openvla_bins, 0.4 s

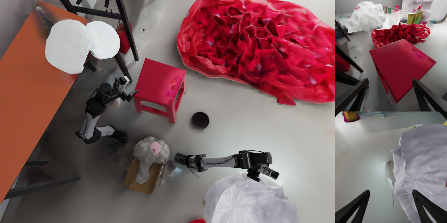R 536 344 1049, 65 58 49, -56 80 -19, 92. L -211 -151 1087, 71 -48 52, 64 75 -18, 91. Camera 1514, 0 -24 -97

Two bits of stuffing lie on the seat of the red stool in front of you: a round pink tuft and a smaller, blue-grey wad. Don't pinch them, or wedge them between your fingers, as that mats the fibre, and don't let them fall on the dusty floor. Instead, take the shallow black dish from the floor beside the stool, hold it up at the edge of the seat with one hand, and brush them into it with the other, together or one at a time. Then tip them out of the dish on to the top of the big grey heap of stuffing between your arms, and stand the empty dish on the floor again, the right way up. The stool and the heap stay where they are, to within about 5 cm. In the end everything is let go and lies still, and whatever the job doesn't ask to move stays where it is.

130 133 132 133 121 130 255 128 128 128 128 128 128 254
